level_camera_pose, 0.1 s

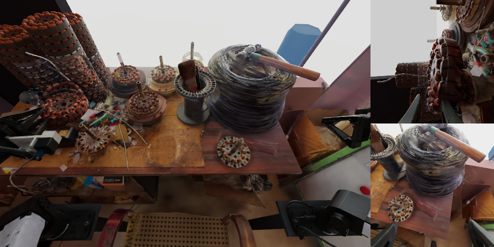R 358 261 206, -20 58 79, 97 0 25, 91. L -393 327 263, 29 13 95, -2 99 -13, 24. Camera 549, 0 81 59, 100 -1 0
R589565302480558579597500525091 L402582316529513595498599487024

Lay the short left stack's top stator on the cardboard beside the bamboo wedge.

R589565302480558579597500525092 L413572311532501595493600502000
